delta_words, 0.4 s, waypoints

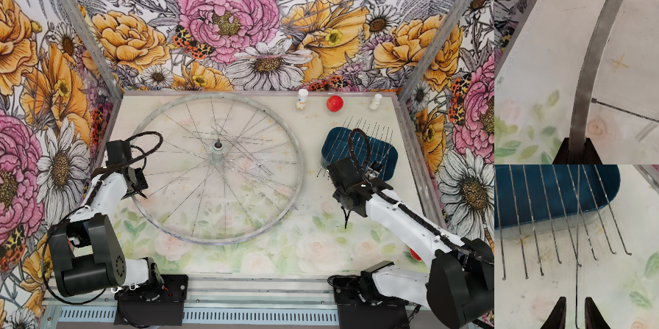R 321 828 374, 37 83 42, 77 -2 -64, 18. L -372 846 414, -29 90 32, 88 11 47, 12. Camera 928, 0 86 51, 100 1 0

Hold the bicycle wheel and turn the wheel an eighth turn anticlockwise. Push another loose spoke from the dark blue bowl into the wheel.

R down 5 tipaway 0 open 1 L right 0 tipaway 0 close 5
